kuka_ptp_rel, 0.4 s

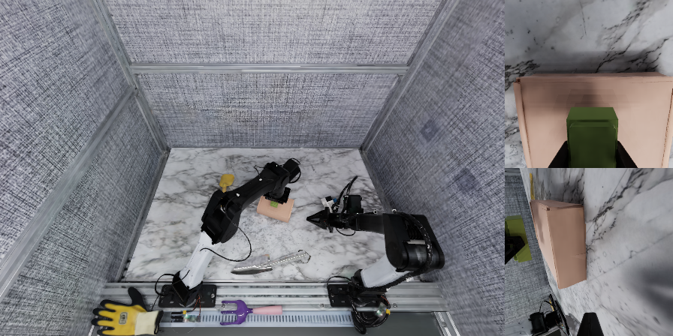R joints -3 92 30 0 -58 33, 280 -176 42, 29 83 -49, -18 -45 -87, 0. L joints -45 131 119 -67 -5 -25, 357 -32 80, 20 -6 -98, -35 -94 -1, 32. Camera -124 72 881, 64 0 -77, 0 -100 0

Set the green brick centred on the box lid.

L: PTP_REL {A1 0.04, A2 -0.11, A3 -0.23, A4 0.13, A5 0.00, A6 0.02}
L: GRIP(20.9)
